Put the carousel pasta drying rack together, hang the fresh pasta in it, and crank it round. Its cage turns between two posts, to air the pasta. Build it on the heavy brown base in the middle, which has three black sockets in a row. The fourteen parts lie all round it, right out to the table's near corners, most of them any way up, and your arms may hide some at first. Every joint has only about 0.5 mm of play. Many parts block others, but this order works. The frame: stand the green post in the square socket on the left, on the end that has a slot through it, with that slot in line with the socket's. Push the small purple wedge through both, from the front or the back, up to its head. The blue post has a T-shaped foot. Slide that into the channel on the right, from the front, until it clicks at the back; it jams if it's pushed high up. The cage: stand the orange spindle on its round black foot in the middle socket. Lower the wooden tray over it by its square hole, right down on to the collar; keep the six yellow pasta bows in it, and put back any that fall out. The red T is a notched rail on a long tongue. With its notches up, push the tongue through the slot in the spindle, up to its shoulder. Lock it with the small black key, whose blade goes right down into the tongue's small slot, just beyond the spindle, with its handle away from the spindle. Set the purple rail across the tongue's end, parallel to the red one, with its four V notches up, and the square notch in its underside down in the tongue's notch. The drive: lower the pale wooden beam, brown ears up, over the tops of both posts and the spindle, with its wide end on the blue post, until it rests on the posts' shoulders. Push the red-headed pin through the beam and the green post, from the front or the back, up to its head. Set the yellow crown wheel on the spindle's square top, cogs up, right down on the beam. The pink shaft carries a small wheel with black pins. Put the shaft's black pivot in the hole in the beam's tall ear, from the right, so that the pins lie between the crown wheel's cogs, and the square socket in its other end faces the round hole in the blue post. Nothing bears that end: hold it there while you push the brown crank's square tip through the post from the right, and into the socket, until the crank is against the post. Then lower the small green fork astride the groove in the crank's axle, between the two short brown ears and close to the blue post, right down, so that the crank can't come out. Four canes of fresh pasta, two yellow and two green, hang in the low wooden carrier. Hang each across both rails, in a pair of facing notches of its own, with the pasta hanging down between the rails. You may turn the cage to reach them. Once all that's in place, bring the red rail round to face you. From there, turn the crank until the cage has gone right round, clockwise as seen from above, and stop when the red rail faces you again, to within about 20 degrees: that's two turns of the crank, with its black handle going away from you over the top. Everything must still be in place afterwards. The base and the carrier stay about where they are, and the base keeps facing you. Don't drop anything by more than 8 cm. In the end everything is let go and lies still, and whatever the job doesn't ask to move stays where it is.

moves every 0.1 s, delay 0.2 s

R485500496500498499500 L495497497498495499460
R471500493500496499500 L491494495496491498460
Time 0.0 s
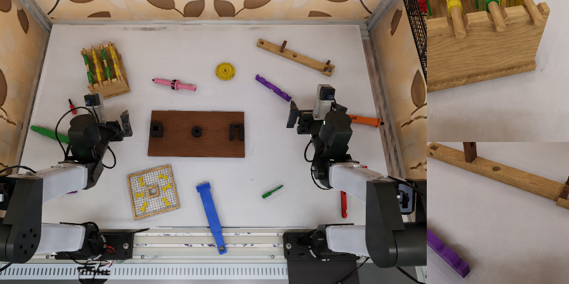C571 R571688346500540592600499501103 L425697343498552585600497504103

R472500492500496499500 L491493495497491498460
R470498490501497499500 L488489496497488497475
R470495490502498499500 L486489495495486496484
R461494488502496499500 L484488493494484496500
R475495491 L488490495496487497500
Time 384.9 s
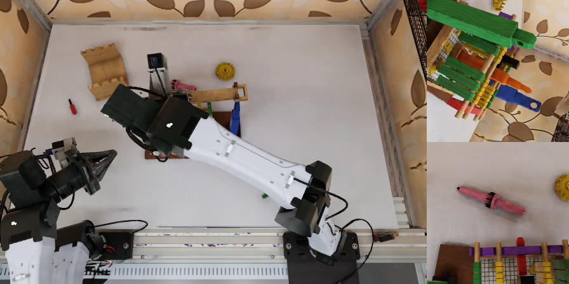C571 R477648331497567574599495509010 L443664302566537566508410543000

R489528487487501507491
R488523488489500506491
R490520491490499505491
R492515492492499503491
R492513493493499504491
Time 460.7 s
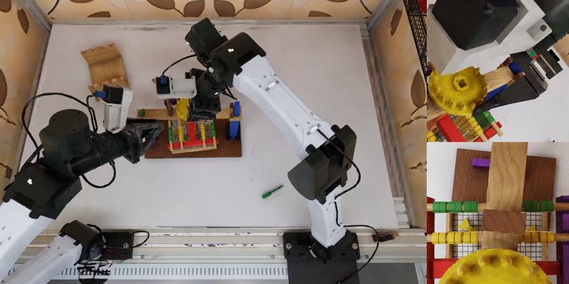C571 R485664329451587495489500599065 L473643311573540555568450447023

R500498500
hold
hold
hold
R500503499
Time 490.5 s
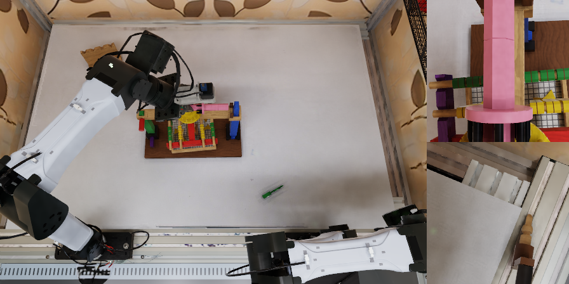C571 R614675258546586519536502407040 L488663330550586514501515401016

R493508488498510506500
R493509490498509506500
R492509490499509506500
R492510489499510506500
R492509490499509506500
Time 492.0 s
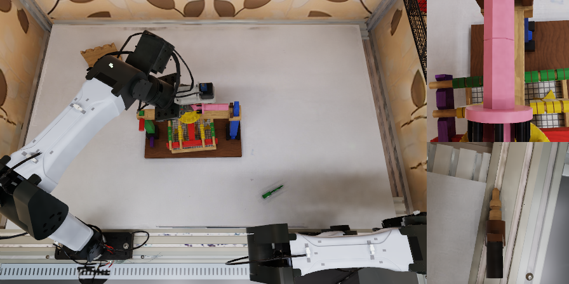C571 R612679252542590507517500401040 L488663330550586514501515401016

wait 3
R501499500
hold
R501499500
hold
hold
R506506501
R510513502500500498500
R513522502
R515529503500499499500
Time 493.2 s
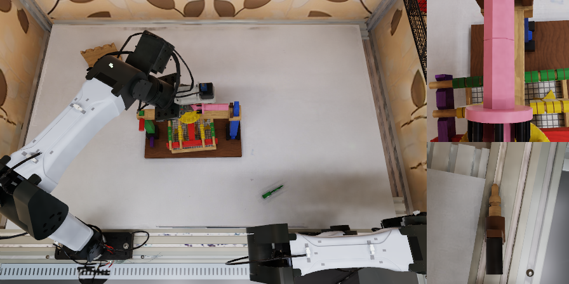C571 R612680252542590507517500401040 L488663330550586514501515401016

R516530504
R518529504
R517527504500499497500
R516525503500499497500
R512520503500499497500
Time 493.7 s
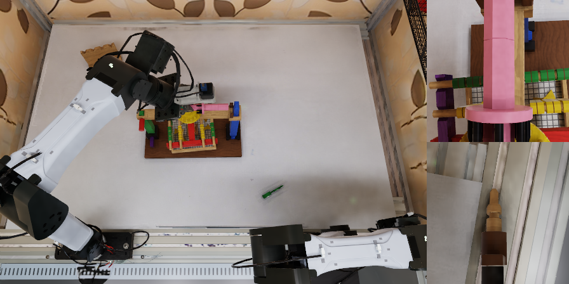C571 R615693252539592507517500401040 L488663330550586514501515401016

R510517503
R508513503
R506513502
R505513502
R505513502
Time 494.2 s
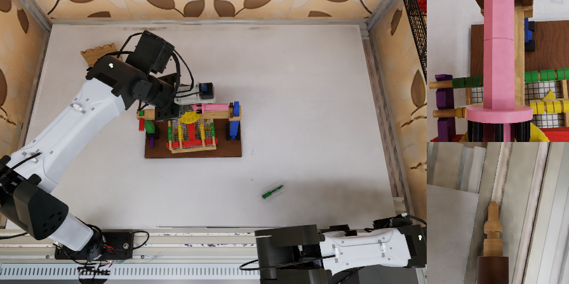C571 R617699253541591507518500402040 L488663330550586514501515401016

R504514501
R504513501
R504510502
R504509502
R503509501
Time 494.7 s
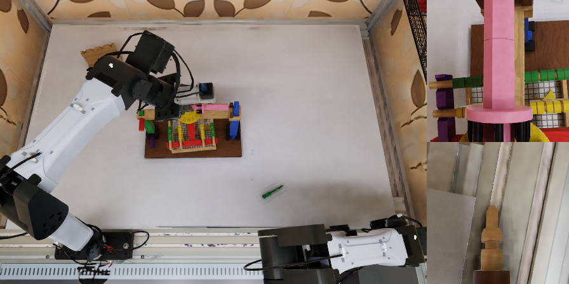C571 R618704253541591507517500402040 L488663330550586514501515401016

R502510501
R500510501500499501500
R500510501
R500508501
R500506501
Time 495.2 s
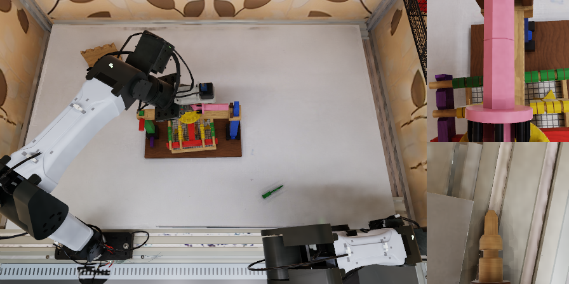C571 R619706253541591507517500402040 L488663330550586514501515401016

R500503501
R500503501
R499503501
R499503501
R499502501
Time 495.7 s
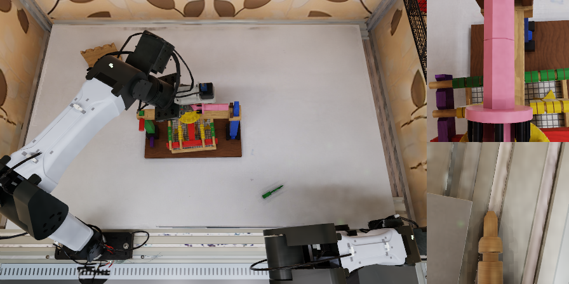C571 R619707253541591507517500402040 L488663330550586514501515401016

hold
hold
hold
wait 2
R500501500500500500460
R500500500500500501460
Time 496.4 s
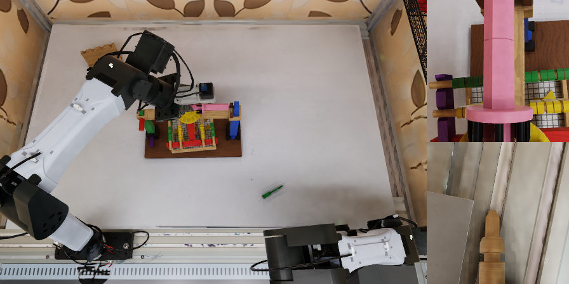C571 R618708253541591507518500402040 L488663330550586514501515401016

R500500500500500500479
R500500500500500500479
R500500500500500501479
hold
hold
hold
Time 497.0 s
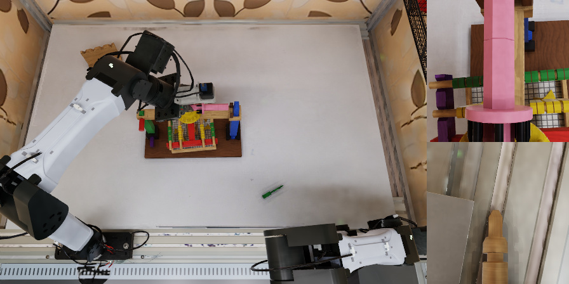C571 R619708253541591507518500402021 L488663330550586514501515401016

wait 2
R499496500
R499492499
R499486499
R499480499
R500476499
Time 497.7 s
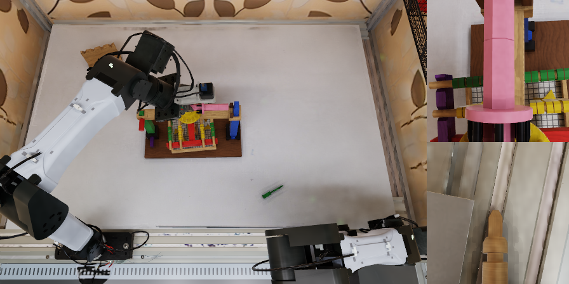C571 R618708253539592507518500402022 L488663330550586514501515401016

R501474499
R500474499
R499475498
R498475501500499498490
R498475503500497497490
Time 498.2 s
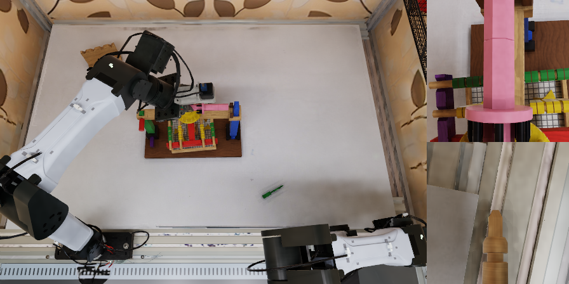C571 R618700253538592507518500402022 L488663330550586514501515401016

R499476512501491495490
R499477520501486494490
R499478528502480493490
R499478533502477491490
R500477535503476490490
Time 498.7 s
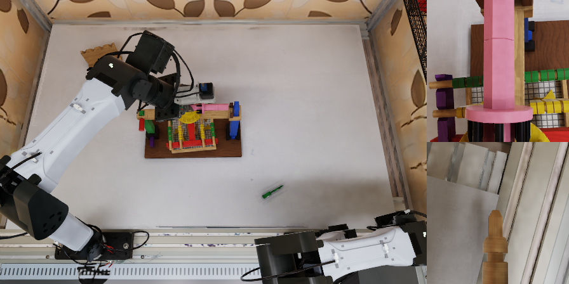C571 R616694258540591512530499405022 L488663330550586514501515401016

R499476537504476489490
R499475537504476489490
R499474538504476488490
R499474539505476487490
R499473540506477486490
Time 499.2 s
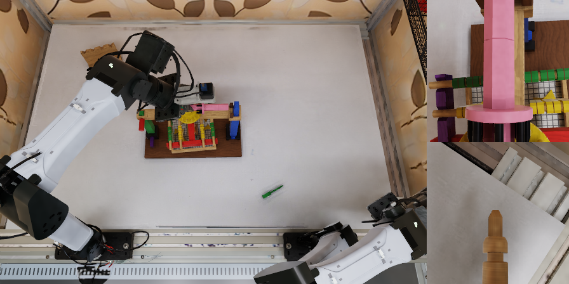C571 R613689271540588527560497420022 L488663330550586514501515401016

R498472540507477485490
R498471540507477485490
R497471540508477485490
R496470541508477485490
R494470542509477485490
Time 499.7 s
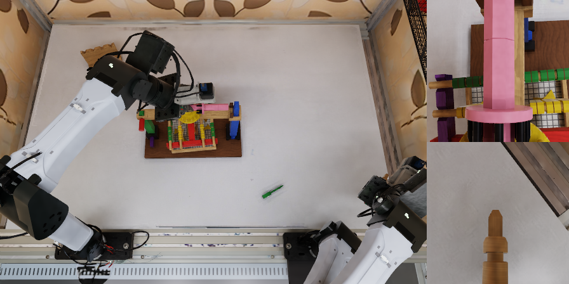C571 R608685285536583543583493445022 L488663330550586514501515401016

R492470543509476485490
R491471542509476485490
R489470542510476485490
R488469542511476486490
R486468542512476486490
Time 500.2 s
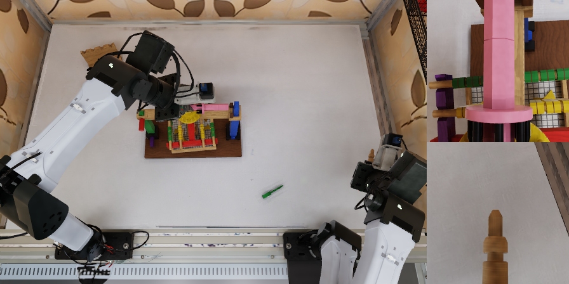C571 R601681299528577557595484474022 L488663330550586514501515401016

R484468542513476486490
R480467542513475487490
R478468541513475487490
R477466540514474488490
R475466539515474488490
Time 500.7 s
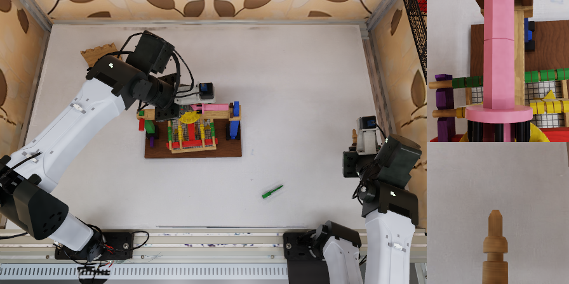C571 R593678311517573566596474504022 L488663330550586514501515401016

R474467538515474489490
R471467536516473489490
R470467535516473489490
R469466533517473489490
R467466532517473490490
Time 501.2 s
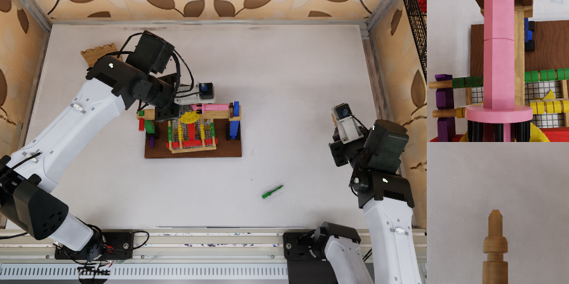C571 R582675321501567574587463532022 L488663330550586514501515401016

R467466529517473490490
R466466527517473491490
R465467525517472491490
R464467523518472492490
R463468520518472492490
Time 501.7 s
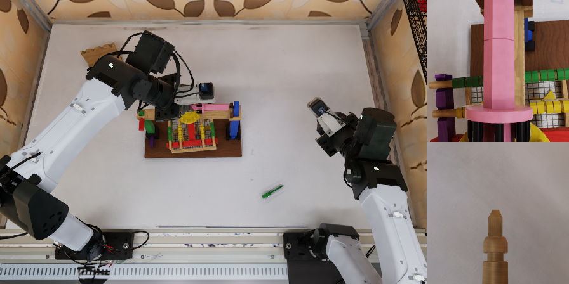C571 R570672329482561577568451554022 L488663330550586514501515401016

R462468517518472493490
R462468514518472493490
R462468512518472493490
R463469509519472494490
R463470507518471494490
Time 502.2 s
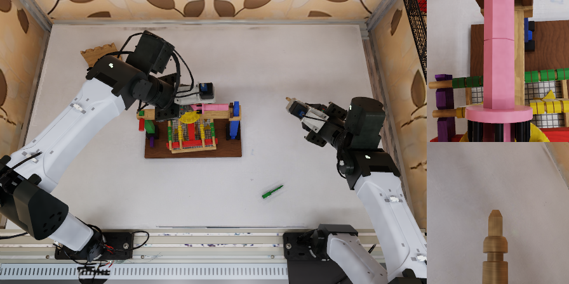C571 R557669333462555574544440567022 L488663330550586514501515401016

R464471503518471495490
R463471500518471495490
R464472496519471496490
R466474494518472497490
R476477496515479499490
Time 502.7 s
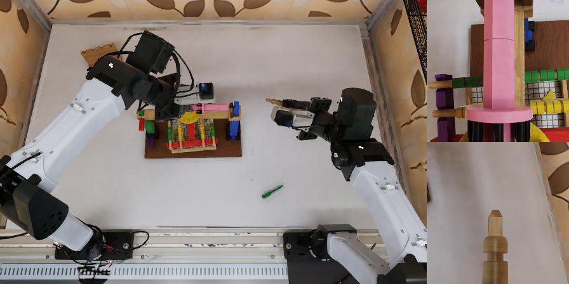C571 R545665333443550565516429569022 L488663330550586514501515401016

R480483497513483499490
R483487497512486500490
R485489498510488501490
R487492499508492501490
R489495499506494502490
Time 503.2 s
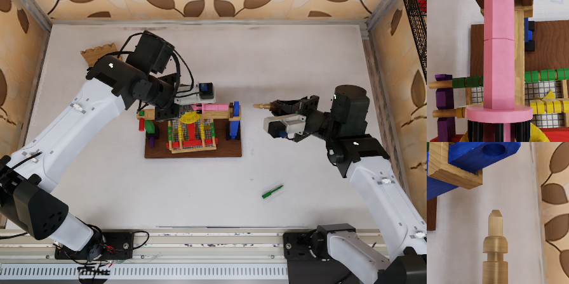C571 R538664331432546557501423564022 L488663330550586514501515401016

R489497499505496502490
R492499500504497502490
R491496500504498502490
R490494501504498502490
R491493501503499502490
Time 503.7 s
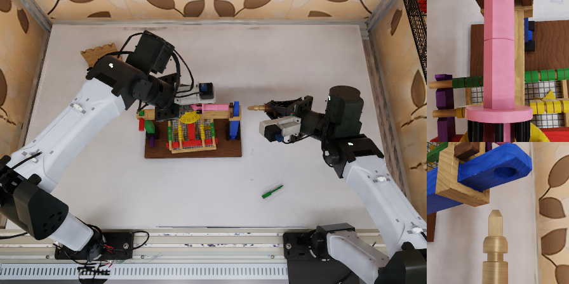C571 R535665331430544556499421561022 L488663330550586514501515401016

R495494501502500502490
R499495502
R499495502
R499495502
R499494502
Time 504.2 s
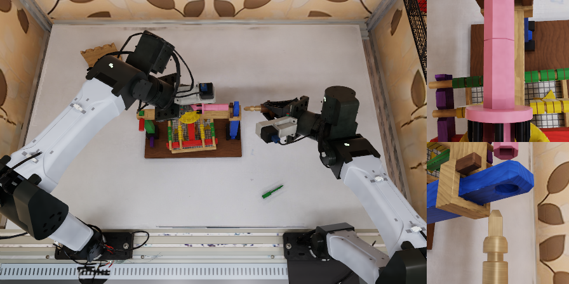C571 R533665330429544555498421561022 L488663330550586514501515401016

R499495501
R499497500
R499498500
hold
hold
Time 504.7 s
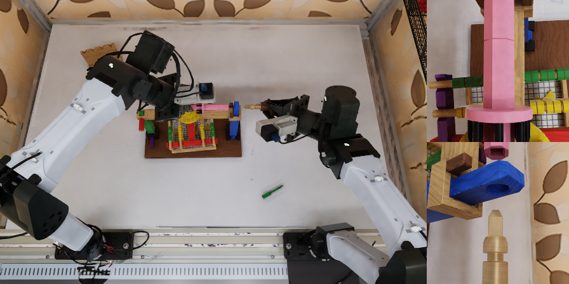C571 R533664331429542556500420560022 L488663330550586514501515401016

hold
hold
hold
hold
L500500500500501500490
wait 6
R499500499501499500490
R499499498502499500490
R498499498503498500490
R498497499503499500490
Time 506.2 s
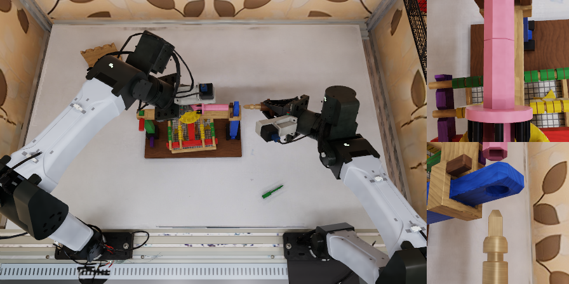C571 R533664331429542556500420560022 L488664330550586514501516401016

R499496501503499500490
R500496501
R500496501
R501497501
R501497501
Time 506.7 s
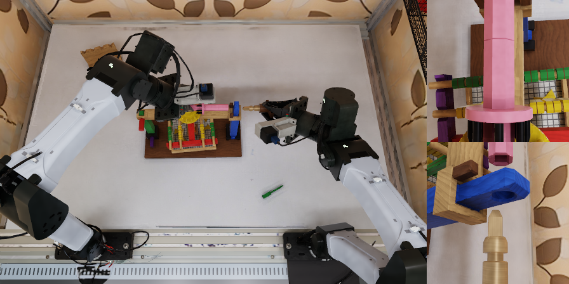C571 R533664330428541555499419559022 L488664330550586514501516401016

R501498501
hold
hold
hold
R500500501
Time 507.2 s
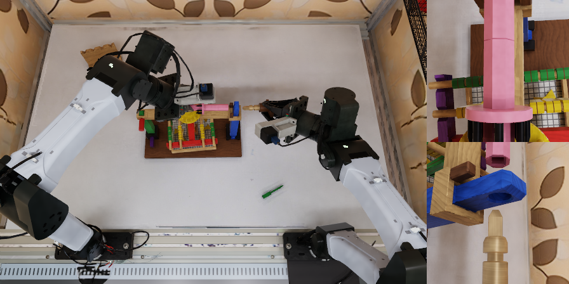C571 R532664330428541556499418558022 L488664330550586514501516401016

R499500501
R497500501
R496500501500500501490
R495500501
R494501501
R494503500
R494504501
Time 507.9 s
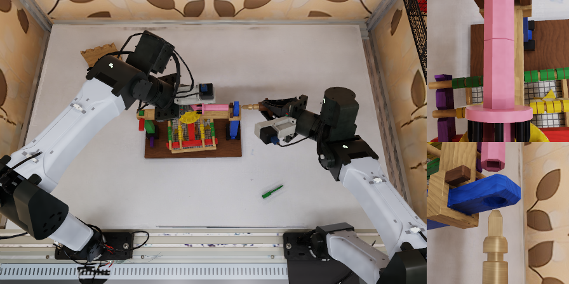C571 R531663331427539556499417556022 L488664330550586514501516401016

R495505501493501500490
R496506502489502500490
R495506502486502500490
R494505502485502500490
R493505501492501500490
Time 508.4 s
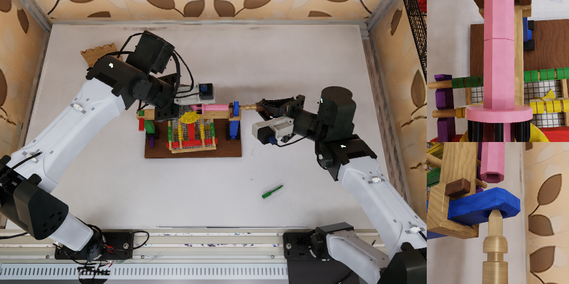C571 R530662330426541554499419559022 L488664330550586514501516401016

R493504501498501500490
R493503501507501500490
R493502501514501500490
R493500501516501501490
R493497501515501501490
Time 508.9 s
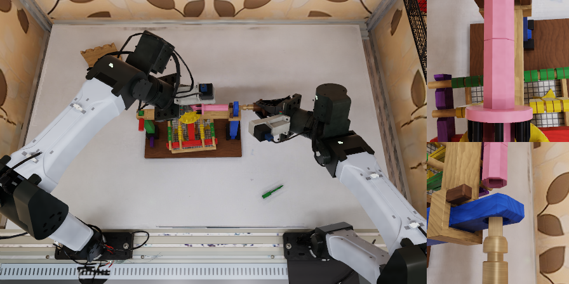C571 R528664330427541555498419558022 L488664330549586514500515401016

R492498501506500500490
R492498501499500500490
R493499501493500500490
R494500501489500500490
R495501501489501500490
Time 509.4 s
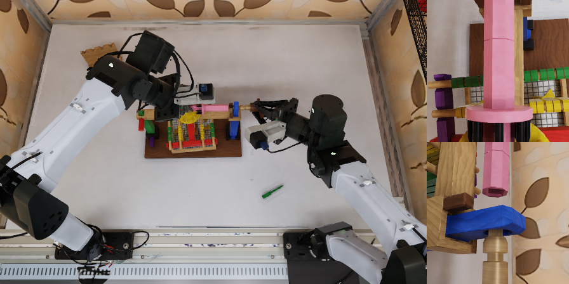C571 R526663330427535559499413550022 L488664330549586514500515401016

R496501501492501500490
R496502501494500501490
R496501501496500501490
R496501501496500501490
R496501501496500501490
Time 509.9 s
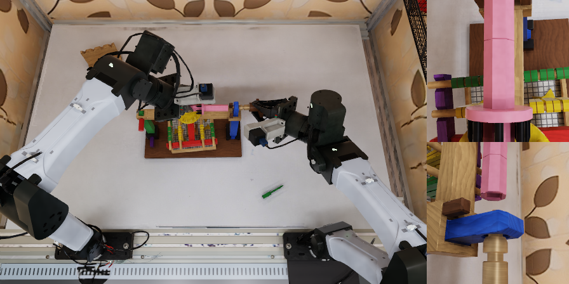C571 R526663330427538557499416555022 L488664330549586514500515401016

R497501501497500500490
R498501501
hold
hold
hold
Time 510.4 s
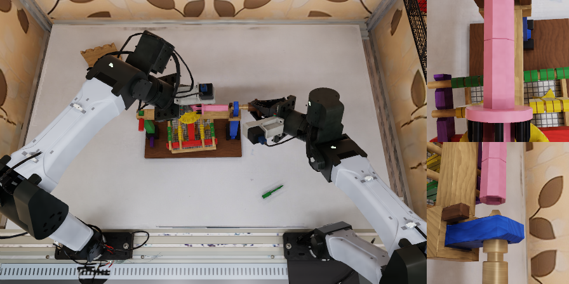C571 R525663331427540556499418558022 L488664330549586514501515401016

hold
R500500500496500500490
R500500500492500500490
R498500499490499500490
R497501498490499500490
R496500497498499500490
R495500497505499501490
